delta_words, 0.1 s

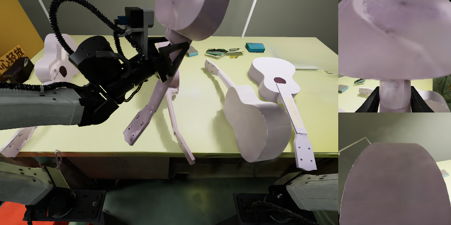R 132 -18 386, -52 8 85, 74 53 41, 94. L 22 186 370, 81 -27 52, 52 -9 -85, 45. Camera 549, 0 77 64, 100 0 0

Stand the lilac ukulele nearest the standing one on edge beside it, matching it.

R right 0 tipaway 0 close 4 L right 0 close 45
